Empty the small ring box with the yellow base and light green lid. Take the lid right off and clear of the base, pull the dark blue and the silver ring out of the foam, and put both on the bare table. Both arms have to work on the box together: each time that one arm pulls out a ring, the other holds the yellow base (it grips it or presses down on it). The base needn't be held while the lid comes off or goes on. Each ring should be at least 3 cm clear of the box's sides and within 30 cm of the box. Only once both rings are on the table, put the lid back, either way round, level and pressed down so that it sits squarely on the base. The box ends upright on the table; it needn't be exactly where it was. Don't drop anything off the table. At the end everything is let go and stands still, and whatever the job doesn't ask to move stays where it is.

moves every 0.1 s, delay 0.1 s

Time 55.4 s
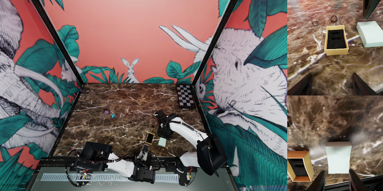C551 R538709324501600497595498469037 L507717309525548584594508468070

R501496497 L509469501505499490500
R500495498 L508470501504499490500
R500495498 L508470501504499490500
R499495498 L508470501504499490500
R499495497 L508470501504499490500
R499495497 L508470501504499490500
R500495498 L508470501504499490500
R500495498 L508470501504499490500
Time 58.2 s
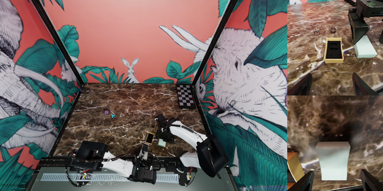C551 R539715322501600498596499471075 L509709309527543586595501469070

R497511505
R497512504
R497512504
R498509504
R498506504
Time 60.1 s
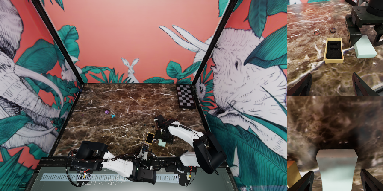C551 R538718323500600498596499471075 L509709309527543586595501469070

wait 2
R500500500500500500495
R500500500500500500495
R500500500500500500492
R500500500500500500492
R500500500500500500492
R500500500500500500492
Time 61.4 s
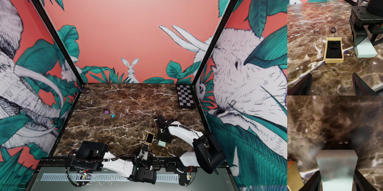C551 R538718323500600498596499471051 L509709309527543586595501469070

R500500500500500500495
R500500500500500500495
R500492500500500500506
R500484500
R500471500
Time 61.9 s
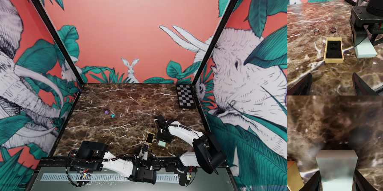C551 R539718323501600498596498471050 L509709309527543586595501469070

R499460501
R487460503501500503500
R477468501499501504500
R466481500496501507500
R461490500494503509500
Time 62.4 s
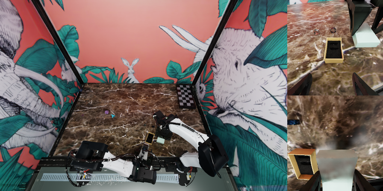C551 R531707326497600499596503472050 L509709309527543586595501469070

R464495500494503509500
R466497502496503509500
R468497505498503509500
R470498506499503509500
R474498506500502508500
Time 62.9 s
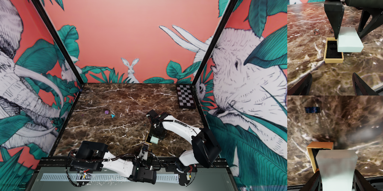C551 R522708325491599494595506470050 L509709309527543586595501469070

R481499505501501507500
R486501505501501506500
R489503504501501505500
R492505502500500503500
R493507500
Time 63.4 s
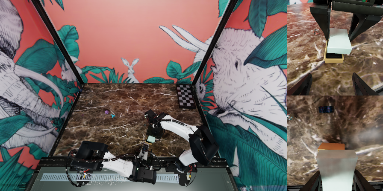C551 R518710327487599495594511468050 L509709309527543586595501469070

R493508498
R494506498
R495503498
R496501499
R496500498
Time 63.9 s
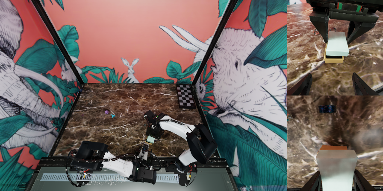C551 R518712327487599496594511469050 L509709309527543586595501469070

R497500498
R497500498
R497500497
R497500497
R497500497
R497500497
R497500498
R497500498
R498500498
R498500499
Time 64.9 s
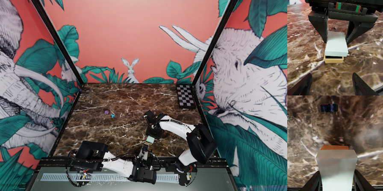C551 R517711327486599495594511469050 L509709309527543586595501469070

hold
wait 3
R497501498
R495501497
R494500497500500501500
R495500497
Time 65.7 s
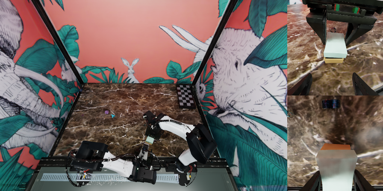C551 R516712326486599494594512469050 L509709309527543586595501469070

R495500498
R496501498501501501500
R496502498
R496503499
R496503499502501501500
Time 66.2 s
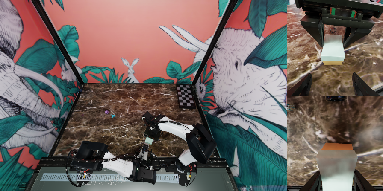C551 R514712325485599495594513469050 L509709309527543586595501469070

R496504499503501501500
R497506499505501500500
R498505500507501500500
R498504503508501498500
R498504503508501497500
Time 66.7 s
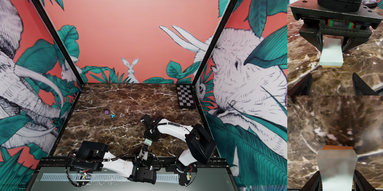C551 R513714324486599499594513469050 L509709309527543586595501469070

R498505503505500495500
R499506503502501493500
R501508504500501491500
R501510504499501490500
R502510505499501491500
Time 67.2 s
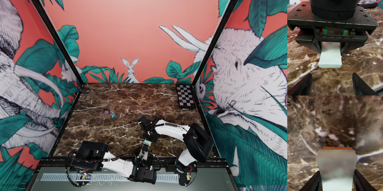C551 R512716324493600500595506470050 L509709309527543586595501469070

R503510505498501491500
R504509504498501494500
R504509503499501495500
R504508503501500497500
R503508504
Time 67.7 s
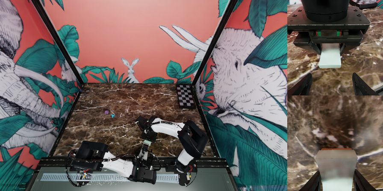C551 R512716324499600497595501470050 L509709309527543586595501469070

R503508504
R503508504
R503508504
R503508504
R503508504
R503508504
R503508504
R503508504
R503505504501500498521
R503501504501500498521
R503495504501500498513
R503489504
R503477504
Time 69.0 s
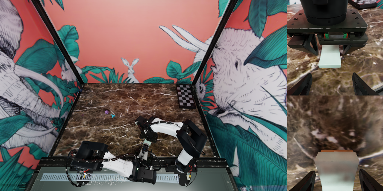C551 R512717324499600497595499470070 L509709309527543586595501469070

R502465504
R502456504
R504452503
R507460501
R509469499501501497500
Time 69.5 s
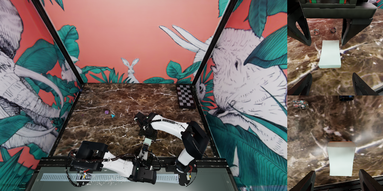C551 R510705325498600498595501470070 L509709309527543586595501469070

R511480498500501497500
R509485499
R507488501
R504488502
R503488503503500500500
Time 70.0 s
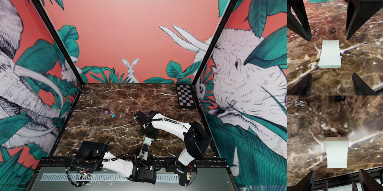C551 R512703324501600495595498470070 L509709309527543586595501469070

R503488503503500500500
R503488504503500500500
R503488504504500501500
R502488504504500501500
R502488504503501501500
R502489504503500500500
R502489504503500500500
